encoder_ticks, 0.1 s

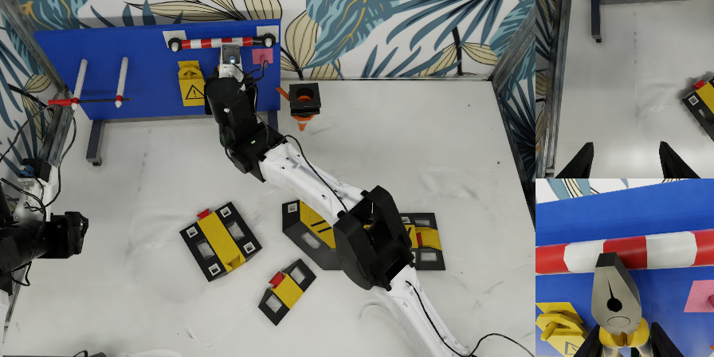R joints 42 147 131 5 33 12, 586 99 215, 97 15 -18, 13 -98 -12, 41. L joints 19 57 58 -57 12 16, 252 357 218, 57 -1 -82, -1 -100 0, 58. Camera -10 -2 861, 48 2 -88, 1 -100 -2
2521,3722,3539,2110,2427,2188,41,2265,2698,2711,1399,2184,2227,58

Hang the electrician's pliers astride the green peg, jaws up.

2517,3749,3546,2101,2418,2185,30,2265,2698,2711,1399,2184,2227,58
